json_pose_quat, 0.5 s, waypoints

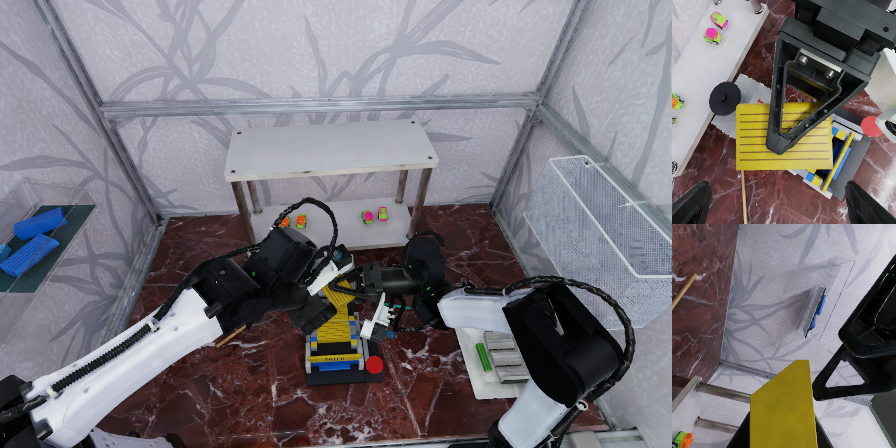R 287 1 228, 0 100 -3, -29 3 96, 25. L 257 37 262, 50 -43 -75, -83 -50 -26, 89. Camera -116 22 828, 70 -4 -72, -6 -100 0
{"right": {"position": [0.287, 0.001, 0.228], "rotation": [0.101, -0.106, 0.709, 0.690], "gripper": 0.025}, "left": {"position": [0.257, 0.037, 0.262], "rotation": [0.055, 0.792, -0.499, 0.348], "gripper": 0.089}}

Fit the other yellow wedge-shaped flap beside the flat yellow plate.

{"right": {"gripper": 0.014}, "left": {"position": [0.273, 0.017, 0.235], "rotation": [0.074, 0.795, -0.487, 0.354]}}
